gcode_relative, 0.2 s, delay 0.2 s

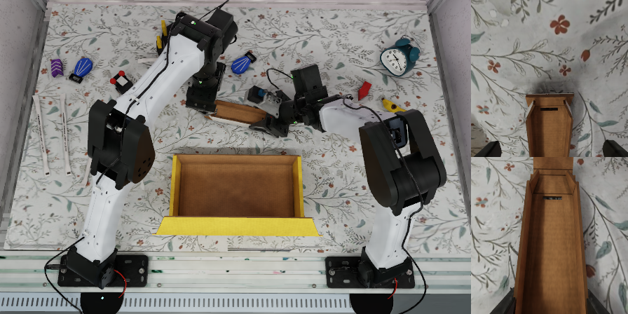R 383 -46 14, 15 75 -65, 98 -20 0, 51. L 409 74 76, 2 -1 -100, 98 -21 2, 77. Camera -6 11 867, 31 -1 -95, 1 -100 1

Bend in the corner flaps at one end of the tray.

T1 G91 G1 X0.0 Y0.0 Z0.0 A0.0 B0.0 C0.0 S47.4
T2 G91 G1 X-0.2 Y-0.7 Z-12.4 A0.8 B0.3 C0.0 S77.2
